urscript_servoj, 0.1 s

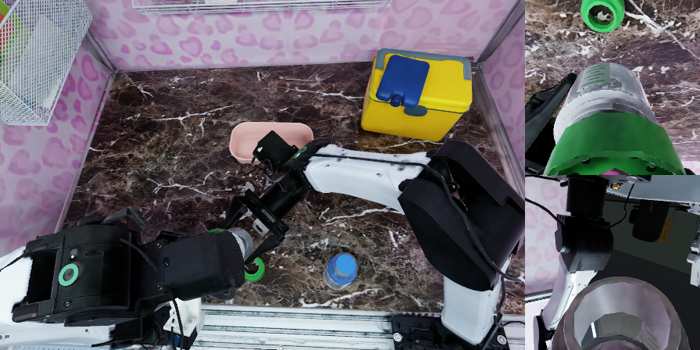R joints 47 116 75 -35 -80 95, 137 90 152, -70 70 -18, -68 -72 -15, 66. L joints -77 64 67 -76 -22 116, 108 112 218, 41 -17 -90, 19 98 -10, 68. Camera -4 -8 699, 46 9 -88, 4 -100 -8
servoj([0.8289, 2.0177, 1.3064, -0.6176, -1.3881, 1.6509]) # right
rq_move(74) # right
servoj([-1.3523, 1.1169, 1.1672, -1.3335, -0.3832, 2.0223]) # left
rq_move(69) # left

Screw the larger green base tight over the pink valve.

servoj([0.8260, 2.0194, 1.3034, -0.6123, -1.3885, 1.6584]) # right
rq_move(188) # right
servoj([-1.3632, 1.1038, 1.1750, -1.3467, -0.3792, 2.0099]) # left
rq_move(181) # left
